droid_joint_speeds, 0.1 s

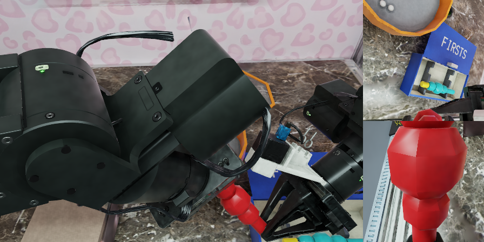R joints 20 77 50 -68 -55 -66, 137 -112 149, -32 76 -57, 91 7 -41, 15. L joints -71 83 78 -50 -18 -91, 167 -30 229, 47 -43 -77, 28 -76 59, 27. Camera -56 19 543, 71 -4 -70, -6 -100 0

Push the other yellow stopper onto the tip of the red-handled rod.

[-0.21, 0.01, 0.16, -0.33, 0.64, -0.40, 1.00, -0.08, -0.15, 0.19, -0.42, -0.03, -0.08, 0.71]
